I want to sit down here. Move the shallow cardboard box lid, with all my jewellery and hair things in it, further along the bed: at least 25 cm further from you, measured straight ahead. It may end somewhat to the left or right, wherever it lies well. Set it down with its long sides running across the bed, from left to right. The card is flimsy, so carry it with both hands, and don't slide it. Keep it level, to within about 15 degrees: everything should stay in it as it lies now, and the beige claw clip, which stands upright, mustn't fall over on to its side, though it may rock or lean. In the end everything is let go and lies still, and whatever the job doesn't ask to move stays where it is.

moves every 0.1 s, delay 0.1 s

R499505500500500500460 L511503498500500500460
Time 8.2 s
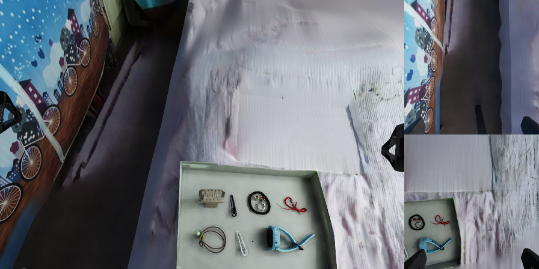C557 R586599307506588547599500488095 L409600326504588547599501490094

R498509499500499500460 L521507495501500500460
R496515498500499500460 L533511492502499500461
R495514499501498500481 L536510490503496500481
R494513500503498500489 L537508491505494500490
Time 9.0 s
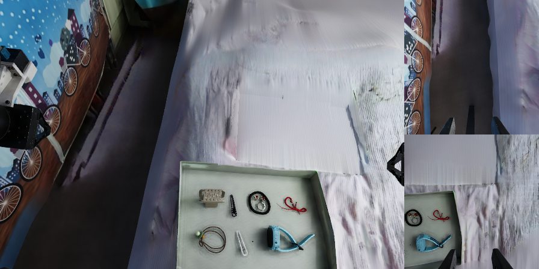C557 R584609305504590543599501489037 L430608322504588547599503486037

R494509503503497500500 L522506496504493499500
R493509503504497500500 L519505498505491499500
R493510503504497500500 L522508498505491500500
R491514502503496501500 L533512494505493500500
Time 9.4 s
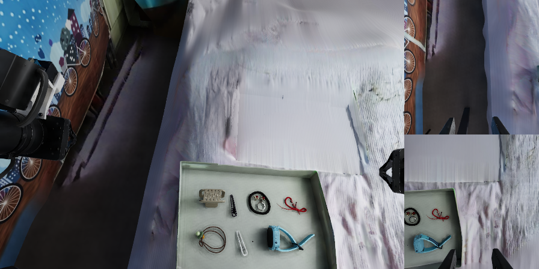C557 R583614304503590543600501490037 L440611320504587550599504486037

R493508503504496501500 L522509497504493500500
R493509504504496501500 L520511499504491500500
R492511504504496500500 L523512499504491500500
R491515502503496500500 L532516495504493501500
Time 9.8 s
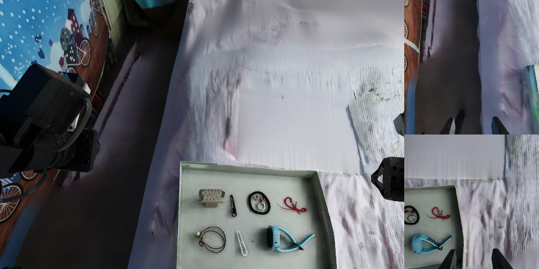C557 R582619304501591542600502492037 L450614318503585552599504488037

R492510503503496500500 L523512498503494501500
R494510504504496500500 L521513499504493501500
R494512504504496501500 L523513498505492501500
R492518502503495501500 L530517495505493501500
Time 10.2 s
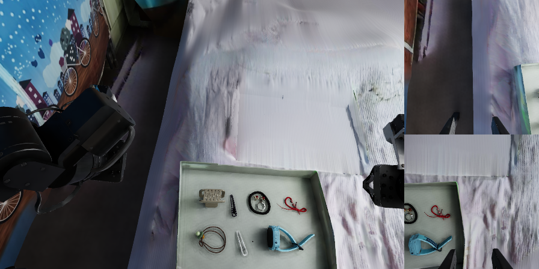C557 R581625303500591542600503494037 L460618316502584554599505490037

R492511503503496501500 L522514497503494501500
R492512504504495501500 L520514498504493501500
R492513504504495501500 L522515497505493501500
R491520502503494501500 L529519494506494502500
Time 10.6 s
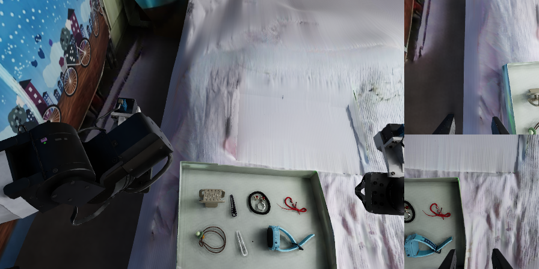C557 R579631302498591541600504495037 L470624314500583555600505492037

R492513503503495501500 L522515496505495502500
R492514504504494501500 L520514498506494501500
R492517505504494501500 L521514497507493500500
R491522503503493501500 L524518496508494501500
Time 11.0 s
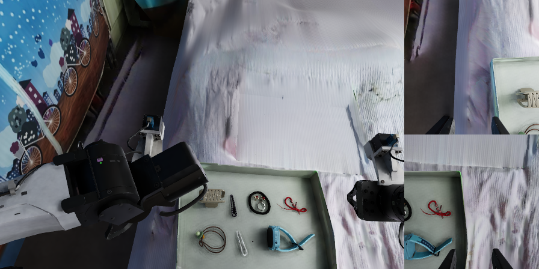C557 R578638302496592540600505498037 L479630311498582558600507494037

R492516503503494501500 L520515496506495501500
R493514505504494501500 L513512499507494500500
R493513506504494501500 L507510501507494500500
R493514504503494501500 L506511500507495501500
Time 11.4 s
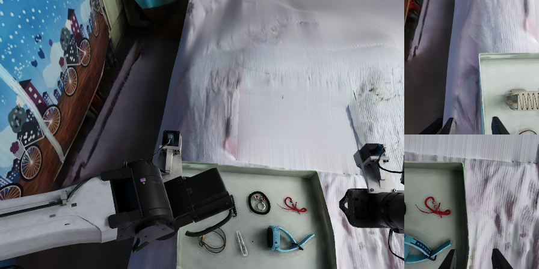C557 R577645301494592538600506501037 L486636309496580560600507496037

R493512504503494501500 L504513499506496502500
R494510504503494501500 L500514499506496504500
R494508504503495502500 L498512500505497504500
R495507504503495502500 L497510500505497504500
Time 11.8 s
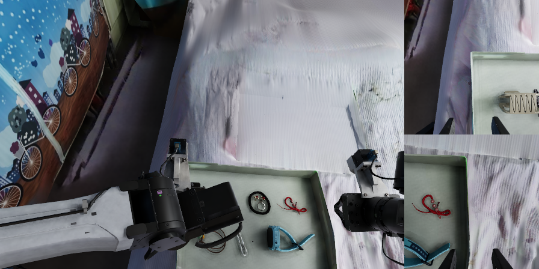C557 R576649301492592538600507504037 L489640308496578563600506498037

R495507504502496502500 L496510501504497504500
R495509503502496501500 L497510500504497504500
R495509502501496501500 L496510500504498505500
R496506502501497501500 L495508500504498505500
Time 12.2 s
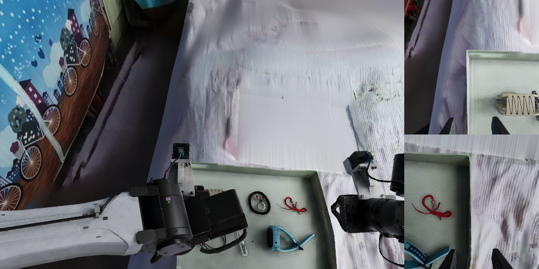C557 R575651301491592539600507506037 L491642308496577564600505500037

R497502502501497501500 L493505501504498505500
R497501503502498501500 L493503502503498504500
R497501502501498501500 L492503502503499505500
R496501502501498502500 L492503502503499505500
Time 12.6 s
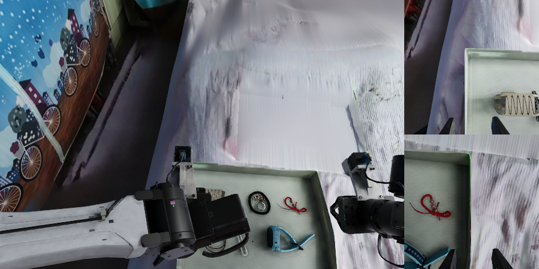C557 R576652301491592539600507507037 L491643308496576565600505501037

R496501501 L492503502502499505500
R496501501 L492503502502499505500
R497501501 L492503502502499505500
R497501501 L492503502502499505500
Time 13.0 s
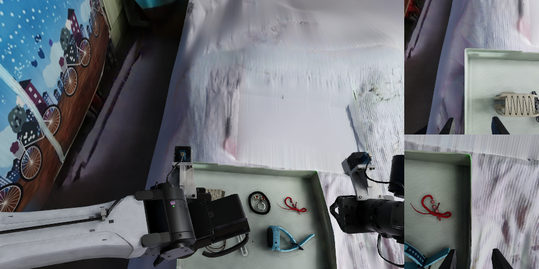C557 R575652301490592539599508507037 L491643308496576565600505501037

R497501501 L492503502502499505500
R496501501 L492503501502499505500
R497501501 L492503501502499505500
R497501501 L493503501501499505500
R498501501 L493502500501499504500
R498501501 L494501500501500504500
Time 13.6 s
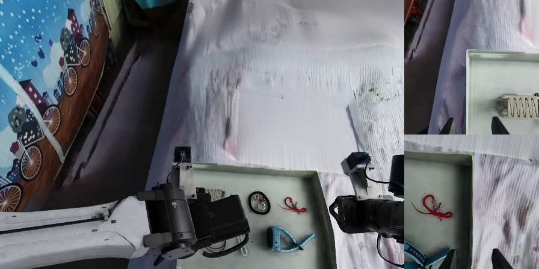C557 R575652301489591539599508508037 L490643308494575566600507501037

R498501501 L494501500501500503500
R498501501 L494501500501500503500
R498501501 L495500500501500503500
R498501500 L496499500
R498501500 L496499500
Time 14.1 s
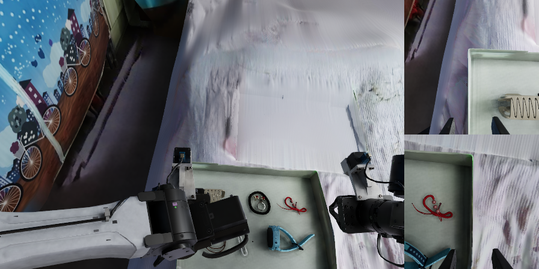C557 R575652302489591539599508508037 L490644308493575566600508501037

L496499500
L496499500
L496499500
L496499500
L496499500
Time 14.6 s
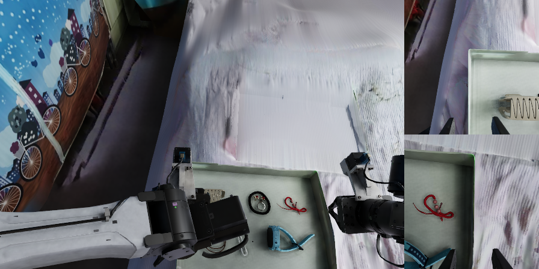C557 R575652301489591539599509508037 L490644308493575566600508501037

L497500499
L498500499
hold
hold
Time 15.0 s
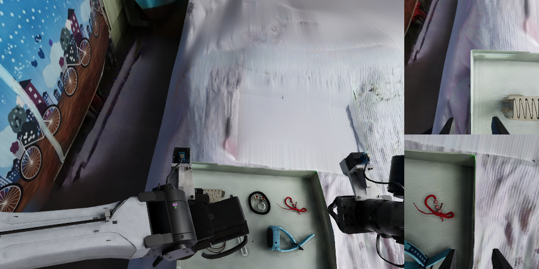C557 R574652302488591539599509509037 L489643308492574567600509501037

hold
R500506497 L499507489
R500513493 L499513480
R499521493 L498522480
R499521497 L498524488499499499500
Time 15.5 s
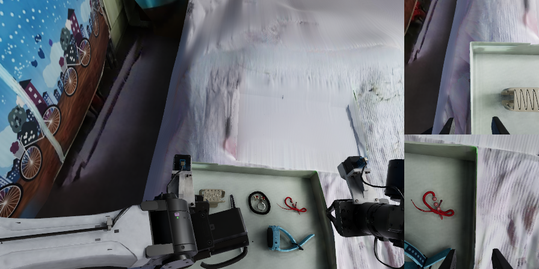C557 R574657299488592537599510509037 L489646303493574567599511499037

R501518502 L498524497499498499500
R502513505503500498500 L502520500499498497500
R502510506 L504516500499498496500
R502509506 L505514501500498496500
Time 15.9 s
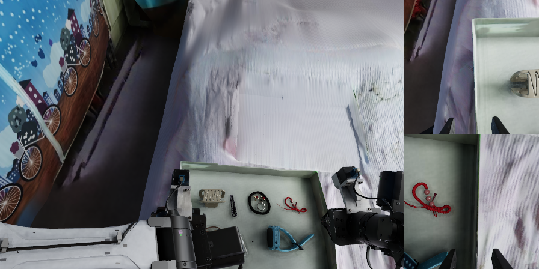C557 R573662298488592538599509509037 L487653301491574566599513500037

R502509504 L505513501499499497500
R501509504 L504512501499499497500
R501509503 L503512501499499497500
R501509503 L503512501
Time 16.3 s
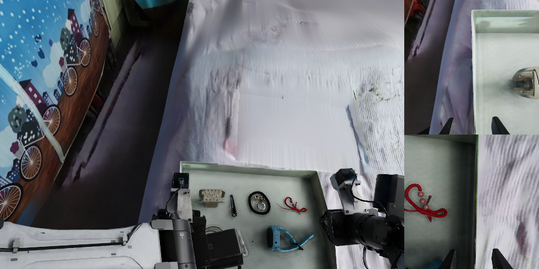C557 R574665299488591539599509509037 L487656301491574566599512500037

R500507502 L503510501
R500504502 L504507501
R500502502 L504504501
L504503501
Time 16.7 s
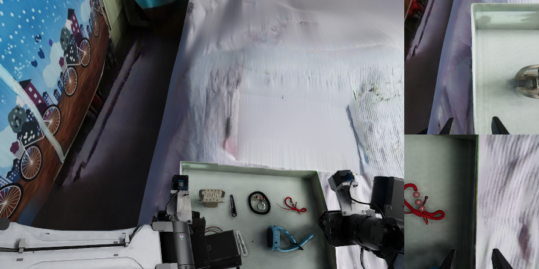C557 R574667299488591540599509510037 L487658301492574566599511500037

L503503501
L503503501
L503503501
L502503501
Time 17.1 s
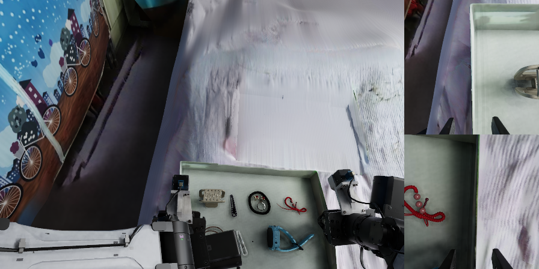C557 R573667300488591540599509510037 L487658301492574566599511500037

L502503501
L502504501
L502503500
L502503501
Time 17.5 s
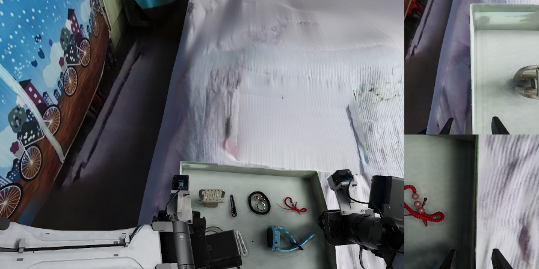C557 R574667300489591539599508509037 L488658301492574566599510500037

L502503500
L502503501
L502503500
L502503500
L502503501
L502503501
L502503501
L502503500
L502503500
L502503501
L502503500
L502503500
L502503500
L501503500
R500499500500500500495 L502503500499499499495
R500499500500500500495 L501502500499499499495
R500500500500500501494 L501502500499499499494
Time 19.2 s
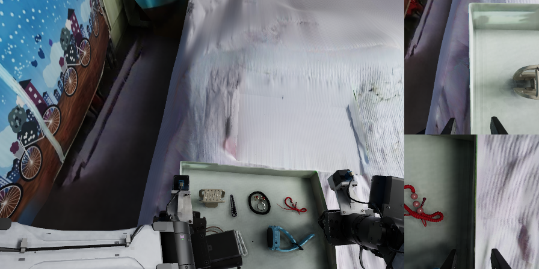C557 R574667299489591539599508509033 L488658301492574566599510500033

R500499500500500500494 L501501500499500499494
R500500500500500500494 L501501500499500499494
R500499500500500501494 L501501500499500499494
R500499500500500500494 L501501500499500499494
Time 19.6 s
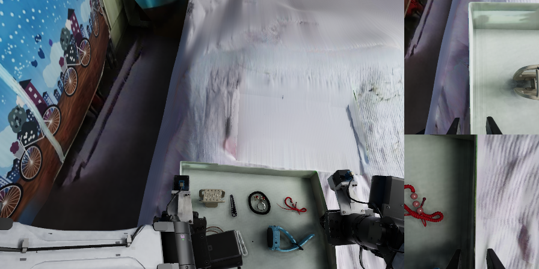C557 R574667299489591539599508509025 L488658301492574566599510500025

R500499500500500500494 L501501500499500499494
R500499500500500501494 L500501500499500500494
R500499500500500500494 L500501500499500500494
R500499500500500500494 L500501500499500500494
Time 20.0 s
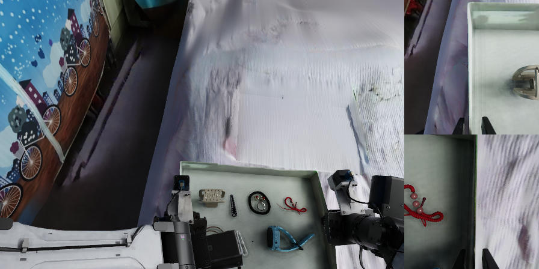C557 R574667299489591539599508509016 L488658302493574567600510500016

R500499500500500501495 L500501500499500500495
R500499500500500500495 L500501500499500500495
R500499500500500500495 L500501500499500500495
R500499500500500501495 L500501500499500500495
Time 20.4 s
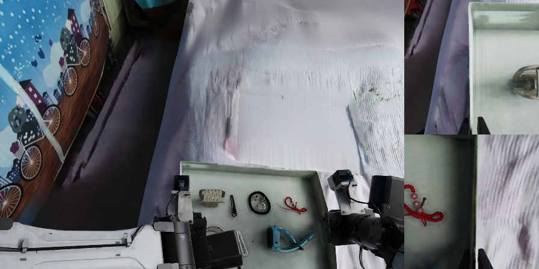C557 R574667299489591539599508509006 L488658302492574567599510500006

R500499500500500500495 L500501500499500500495
R500499500500500500495 L501501500499500499495
hold
R501499500500499500507 L501501500499500499507
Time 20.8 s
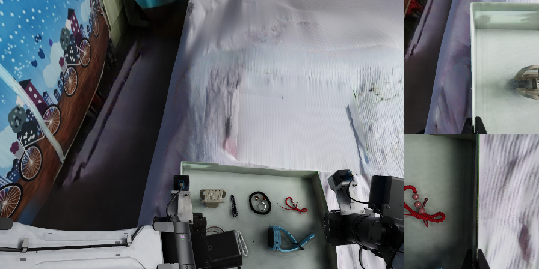C557 R574667299489591539599508508006 L488658302492574567599510500005

R501493500 L501495500
R501486500 L500489500
R501473500 L501477500
R501462500500499499500 L501466500
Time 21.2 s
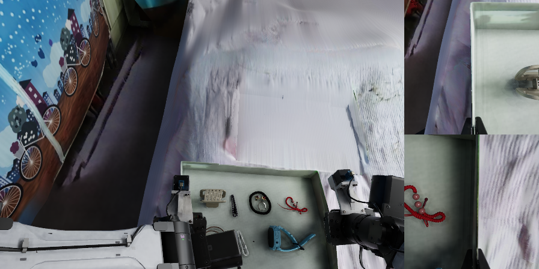C557 R574666299489592538599509508006 L488658301492575566599510501005

R504452509500500497500 L503456510499500497500
R506447517501500497500 L505452519500500495500
R508460528500500497500 L508461531500501495500
R509477532 L510473538500503497500
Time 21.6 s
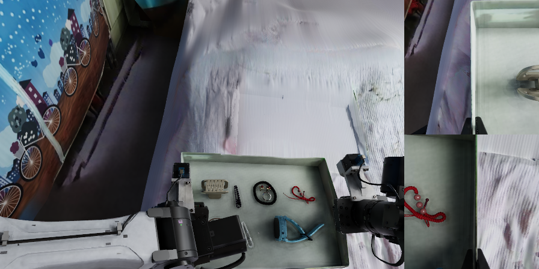C557 R575651305492591540600506508005 L489649307493576565600507503005

R510490532497501498500 L511482540500504498500
R513494534 L515486542501505498500
R516492537501502497500 L518488546502504498500
R517492538502502496500 L519489546503504498500
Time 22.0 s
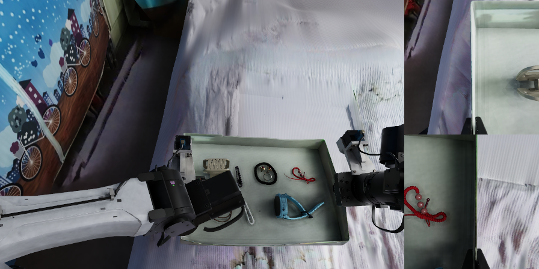C557 R577651316490593536599508507005 L491647318494578562600507501005

R518492539502502496500 L519489547503504498500
R518491541502502496500 L520488548503504498500
R518491541502502496500 L520487548504504498500
R518491542503502496500 L519488548504504498500
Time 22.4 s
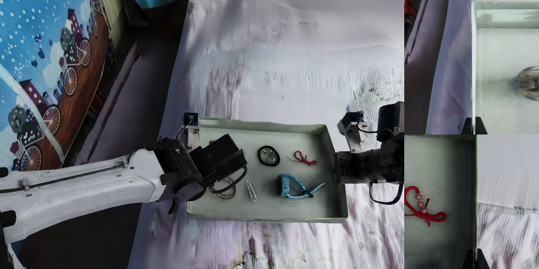C557 R580651328491593535600508505005 L494648332495579561600507499005

R517491542503502496500 L519488548504504498500
R517491541502502497500 L519488547504504498500
R517492541502502497500 L519488548503505498500
R516494540502502497500 L519490547503505498500
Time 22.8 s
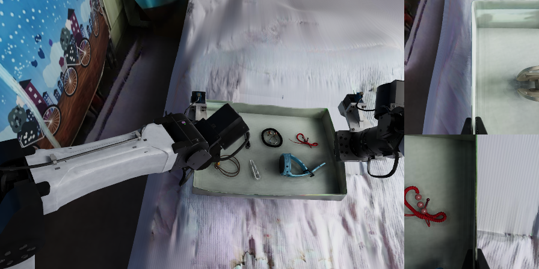C557 R584651341492593536600507503005 L498648346496578562600507498005

R516496538501502497500 L519491546503505498500
R515501537501502498500 L518495544503505498500
R514504535 L517496541502504499500
R513506530 L516497536502504499500
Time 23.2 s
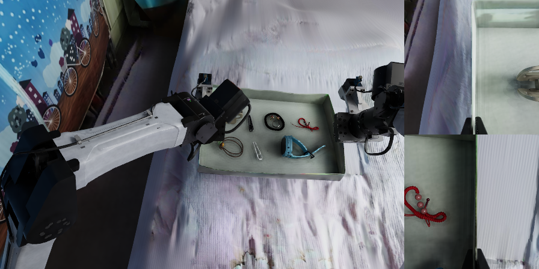C557 R587653353493593537600507501005 L501650360497578562600507496005

R511504525 L515496531502504499500
R508500516 L511492520503504498500
R507500513501500499500 L510492516503503499500
R507501512 L510492515503503499500
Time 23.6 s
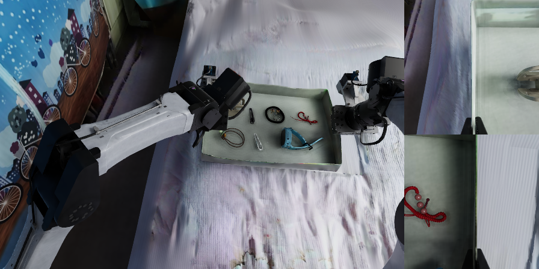C557 R588656358494593536600507500005 L503653366498579561600508494005

R508502514 L511493517504503499500
R507503513 L510494515503503498500
R507502511 L510493514504502498500
R508500512 L510491515504502498500
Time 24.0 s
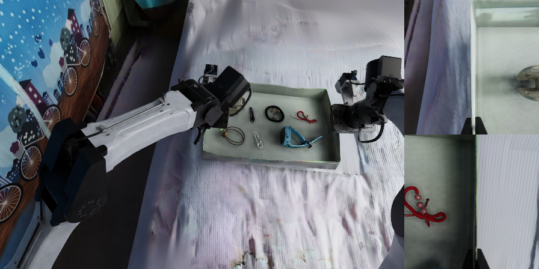C557 R589659361493593536600507499005 L503655369497579561599509493005

R508500512502500499500 L510490515504502498500
R508501513 L510491515504502498500
R507500510 L509490512504502497500
R506498508 L509488510504502497500
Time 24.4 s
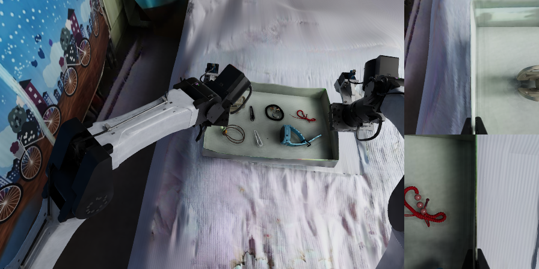C557 R589660363493593535600507499005 L504656372497580561599509493005

R506496506 L508486508504502497500
R506495506 L508486508505502497500
R506495506503500498500 L508486508505502497500
R506495506503500498500 L508486508505502497500
R506495506 L508486508505502497500
R506495506 L508486508505502497500
R506495506 L508486508505502497500
R505495506 L508486507504502497500
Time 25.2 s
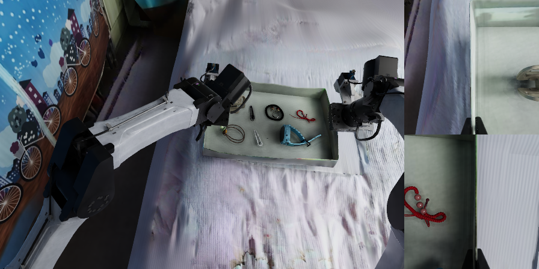C557 R589660363494593536600507499005 L504656372497579561599509492006

R505496505 L507487506504501497500
R504496504 L507488504503501497500
R503497503 L506491503503500498500
R503497502 L506491503503500498500
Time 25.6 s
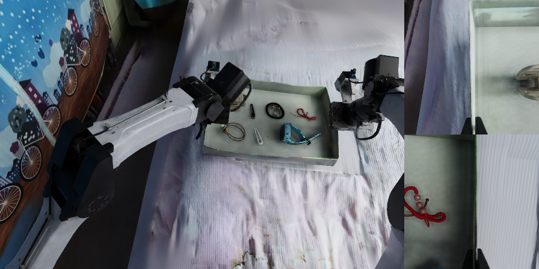C557 R590660364494593537600507499005 L504655373498578562599509492006

R503497502 L506491503502500497500
R503497502 L506491502502500497500
R503497501 L506492502502500497500
R503497501 L506493502502500498500
R503497501 L506493502502500498500
R503497501 L506493502502500497500
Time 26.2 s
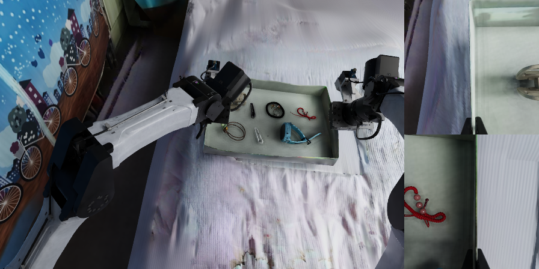C557 R590660364494592538600507498005 L505655373498578562599509491006

R502498501 L505493501502500498500
R502498501 L505493501
R502498501 L505493501
R502498501 L505493501
R502498501 L505493501
R502498500 L504494501
L504495501
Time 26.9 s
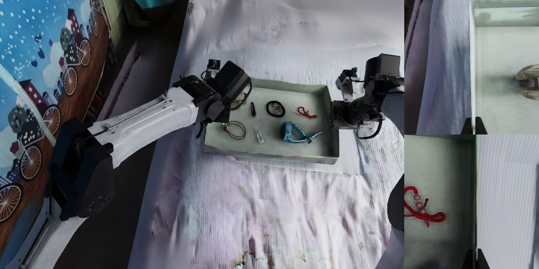C557 R590659365494592539600507499005 L505654374498578563599509492006

R500501498 L503496501
R500502498 L502496501
R500502498 L502497501
R500502498 L502497500
R500505498 L502500500
R500508498 L502503500
R500509498 L502504500
R500512498 L502507500
R500516497 L501510500
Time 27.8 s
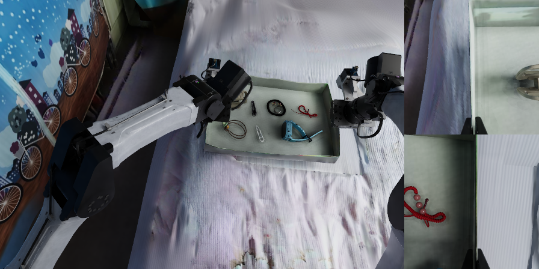C557 R591658365495592539600506499005 L505654374499577564599508492006

R499517496 L501512499
R498520496 L500513499
R498520495497499501500 L500513499
R498520495497499501500 L500513499
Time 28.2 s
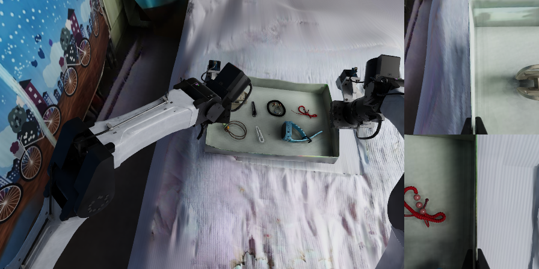C557 R591660366495592540600506499005 L505656375499577564599508492006

R498521495497499501500 L500514498
R498521495 L500516498
R498521495 L500517498
R497520497 L499518497
